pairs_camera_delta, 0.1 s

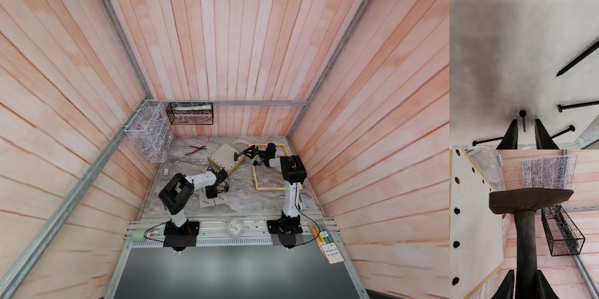R 153 21 941, -99 -11 9, 1 -70 -71, 21. L -103 311 859, -22 65 73, 20 76 -62, 17. Camera 878, 1 -63 -77

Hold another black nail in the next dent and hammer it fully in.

R: position x=+1 y=-4 z=-1 rotation rx=+0.4 ry=+0.3 rz=+0.5 grip=-21 | L: position x=-1 y=+2 z=+2 rotation rx=-0.3 ry=-0.2 rz=+0.4 grip=+1
